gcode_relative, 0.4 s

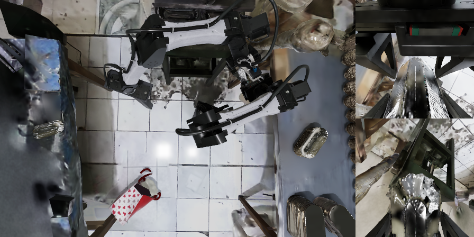R 170 -277 158, 53 25 -81, -73 63 -28, 67. L 192 -242 180, -26 -64 -73, -72 63 -29, 67. Camera -122 -42 860, 7 0 -100, 34 -94 3

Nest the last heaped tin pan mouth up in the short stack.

T1 G91 G1 X0.1 Y0.7 Z-0.1 A0.0 B0.0 C0.0 S25.8
T2 G91 G1 X0.0 Y0.0 Z0.0 A0.0 B0.0 C0.0 S26.3
